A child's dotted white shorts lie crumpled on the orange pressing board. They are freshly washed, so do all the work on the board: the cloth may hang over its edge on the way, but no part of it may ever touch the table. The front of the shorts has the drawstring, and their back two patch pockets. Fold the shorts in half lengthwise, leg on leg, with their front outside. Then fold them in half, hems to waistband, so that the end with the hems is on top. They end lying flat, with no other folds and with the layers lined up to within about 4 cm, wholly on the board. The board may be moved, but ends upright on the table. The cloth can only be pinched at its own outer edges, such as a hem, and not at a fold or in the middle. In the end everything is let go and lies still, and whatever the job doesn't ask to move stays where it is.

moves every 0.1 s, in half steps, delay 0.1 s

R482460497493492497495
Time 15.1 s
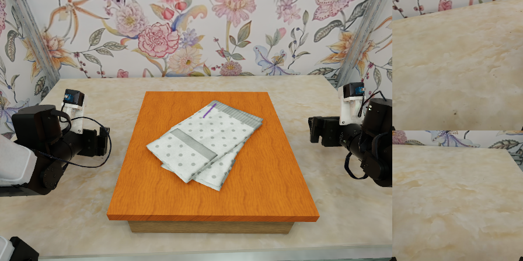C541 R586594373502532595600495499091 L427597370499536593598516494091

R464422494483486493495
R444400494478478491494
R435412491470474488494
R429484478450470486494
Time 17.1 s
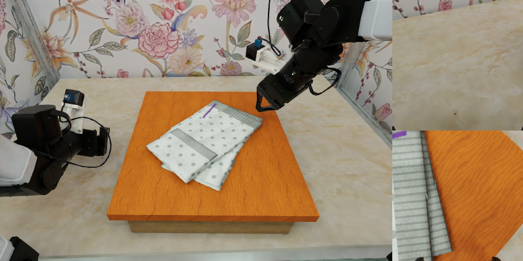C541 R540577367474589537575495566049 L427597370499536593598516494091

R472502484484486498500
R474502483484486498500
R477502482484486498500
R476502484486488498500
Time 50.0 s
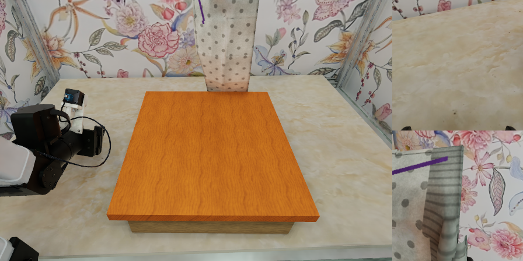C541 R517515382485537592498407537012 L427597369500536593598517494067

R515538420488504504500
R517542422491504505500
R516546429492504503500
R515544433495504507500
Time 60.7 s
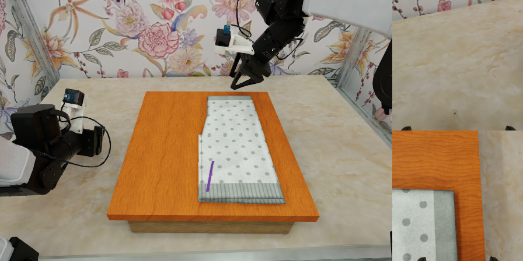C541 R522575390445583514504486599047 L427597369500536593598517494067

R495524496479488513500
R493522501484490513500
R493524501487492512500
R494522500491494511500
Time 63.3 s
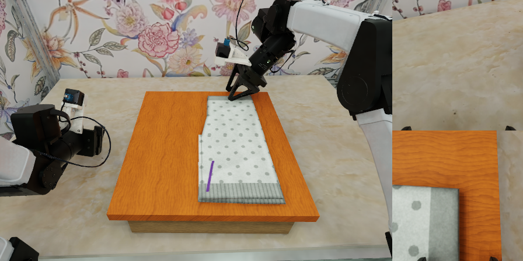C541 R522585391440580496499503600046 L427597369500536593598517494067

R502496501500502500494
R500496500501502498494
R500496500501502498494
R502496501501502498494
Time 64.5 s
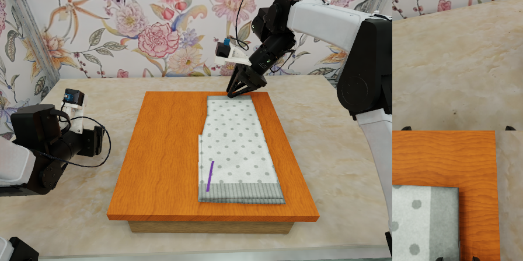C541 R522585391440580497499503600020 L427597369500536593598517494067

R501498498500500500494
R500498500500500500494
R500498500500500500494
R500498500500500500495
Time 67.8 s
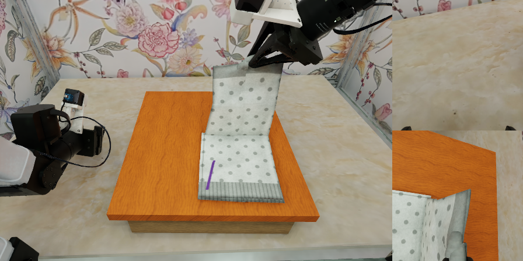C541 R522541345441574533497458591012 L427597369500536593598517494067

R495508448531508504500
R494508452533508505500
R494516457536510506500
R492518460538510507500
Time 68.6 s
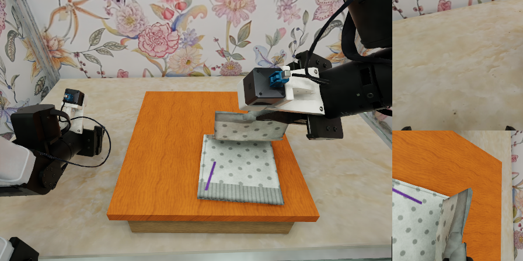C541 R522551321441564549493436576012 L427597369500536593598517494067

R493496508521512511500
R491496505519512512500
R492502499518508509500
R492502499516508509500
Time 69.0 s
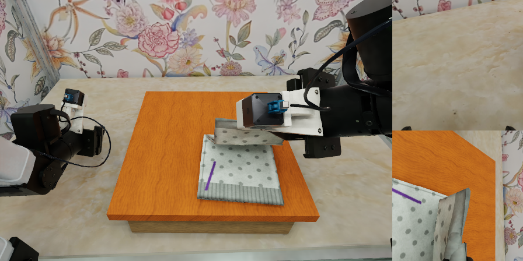C541 R522553319442560555495430571012 L427597369500536593598517494067

R493500501513508510500
R491500501513506510500
R492500499511506509500
R492500499511506509500
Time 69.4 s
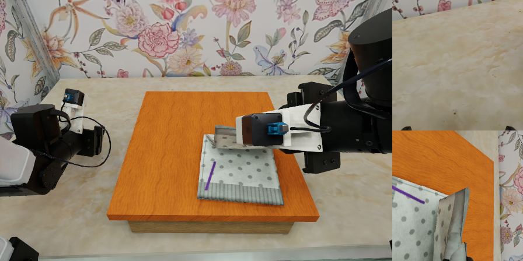C541 R522555316442557558495426568012 L427597369500536593598517494067

R492498503509506510500
R493494506509506510500
R492492510507506509500
R491490507507504509500
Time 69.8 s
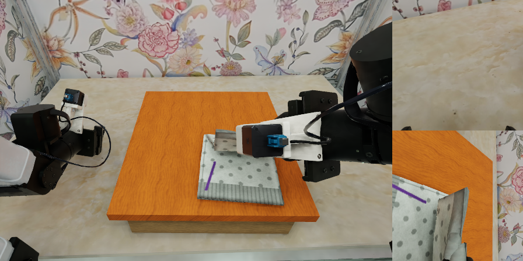C541 R522556316443556560496425566012 L427597369500536593598517494067

R491492507505504509500
R491494507505504509500
R491494505503504508500
R494494504501502507500
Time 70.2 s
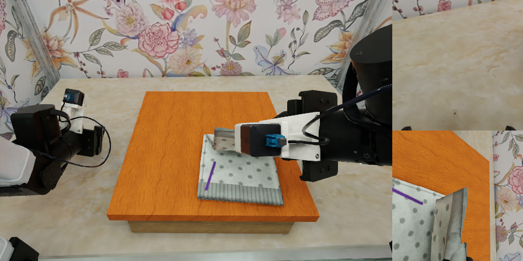C541 R522556316442554562498424565012 L427597369500536593598517494067

R495494502
R497496501
hold
hold
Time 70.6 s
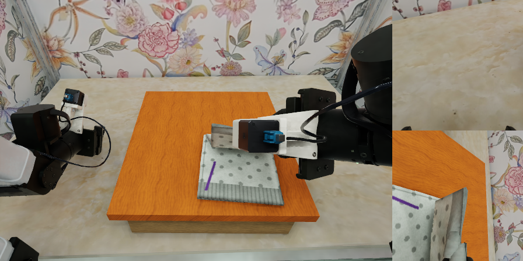C541 R521555316441551563501423564012 L427597369500536593598517494067

hold
R500526485512502498500
R499548471525504497500
R499568465532506496500
R503560477537512500500
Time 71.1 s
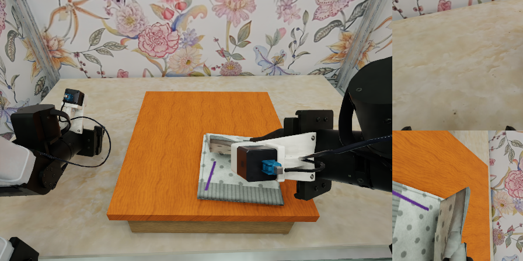C541 R520561312441549564497420559012 L427597369500536593598517494067

R503524497527516507500
R504512502524516510500
R501506503521516511500
R501522498519512508500
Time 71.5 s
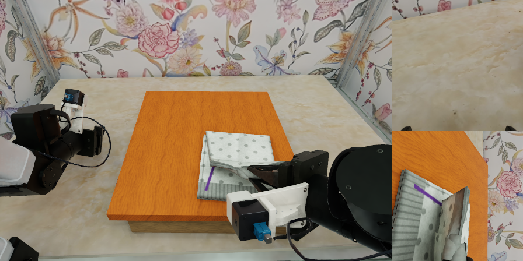C541 R520570308442540571497412548012 L427597369500536593598517494067

R501518498514510503500
R502512501511510505500
R500512500510508502500
R503518499509506499500
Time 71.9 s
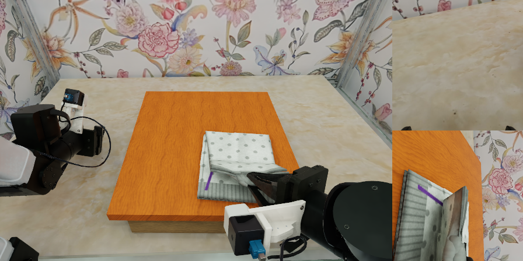C541 R520573307444534576501409542012 L427597369500536593598517494067

R503522497507504499500
R502524496506502496500
R502526494506502496500
R502524496506502496500
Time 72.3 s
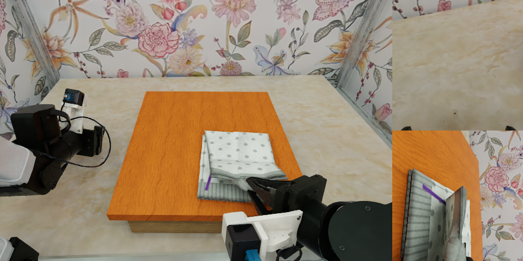C541 R520575307445530578503408538012 L427597369500536593598517494067

R502520496506502496500
R503514499504502495523
R503510499502502496523
R504506502502502496514
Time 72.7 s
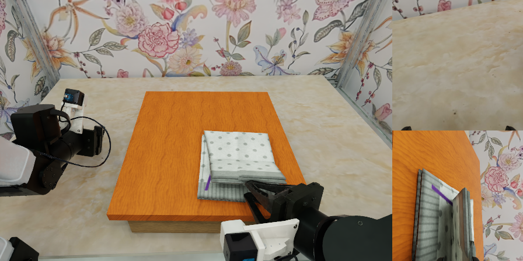C541 R520577306445529578503407537027 L427597369500536593598517494067

R504506502
R504506502
R504506502
R504504502
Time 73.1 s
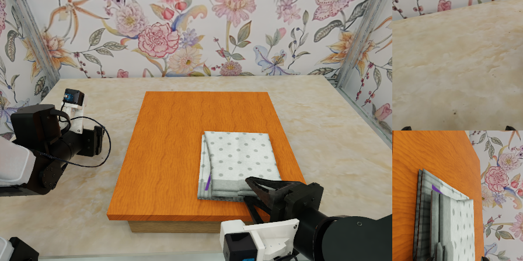C541 R520578306445530578503407537034 L427597369500536593598517494067

R504504502
R504504502
hold
hold
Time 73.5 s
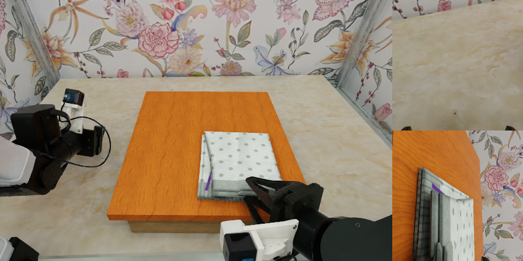C541 R520578306446529579503407536034 L427597369500536593598517494067

hold
R516470476
R532438453
R536392450
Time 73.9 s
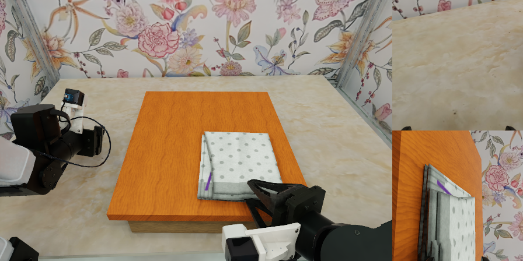C541 R521577304445530578499407536034 L427597369500536593598517494067

R541366467500508504500
R543412496503512499500
R539464511506512491500
R530502517507508488500
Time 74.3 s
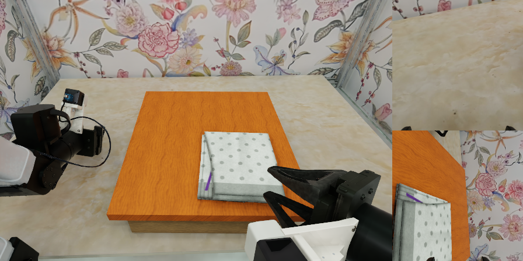C541 R523559296442529577505408538034 L427597369500536593598517494067

R517504511506504491500
R510496508
R506494507
R505494504
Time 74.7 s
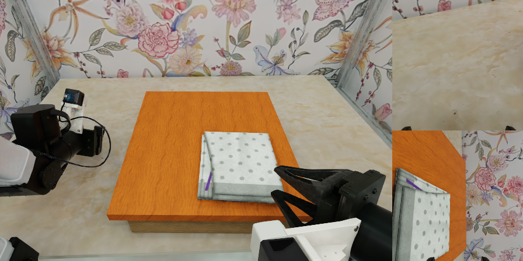C541 R525560297445530578501407536034 L427597369500536593598517494067

R503494503
R502496501
R500496500
hold
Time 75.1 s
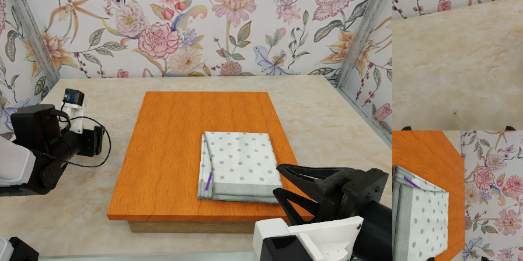C541 R526560297446529579501406535034 L427597369500536593598517494067

hold
hold
hold
hold
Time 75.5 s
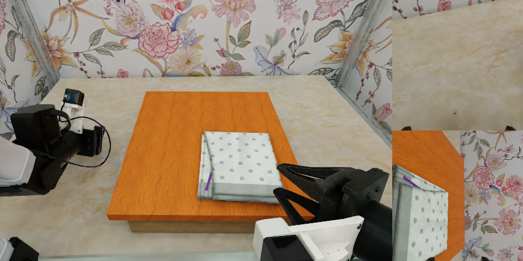C541 R526560298446529579501406535034 L427597369500536593598517494067

hold
hold
hold
hold
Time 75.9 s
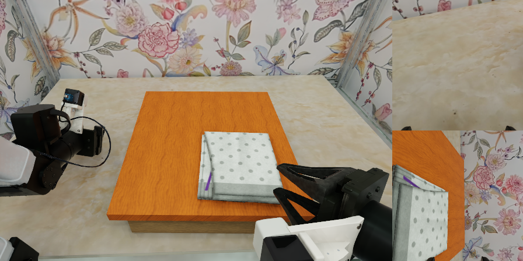C541 R526560298446529579501406535034 L427597369500536593598517494067

hold
hold
hold
hold
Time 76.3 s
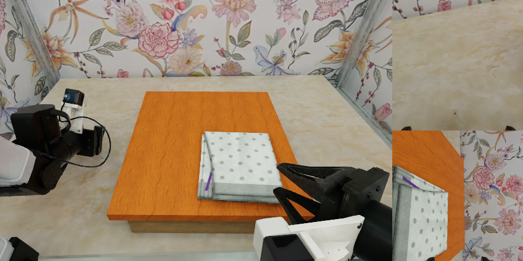C541 R526559298446529579501406535034 L427597369500536593598517494067

done
